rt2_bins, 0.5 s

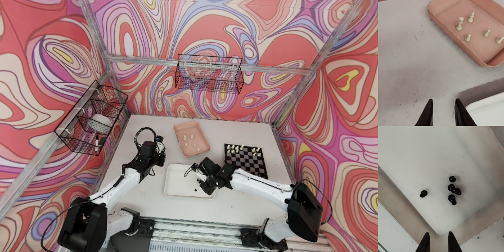R 197 -29 93, 17 23 -96, 80 -60 0, 19. L 336 218 134, 73 -19 -66, -25 -97 0, 22. Camera -93 53 882, 65 3 -76, 7 -100 3

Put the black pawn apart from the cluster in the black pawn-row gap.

0 125 139 115 128 128 137 202 128 128 128 128 128 128 191
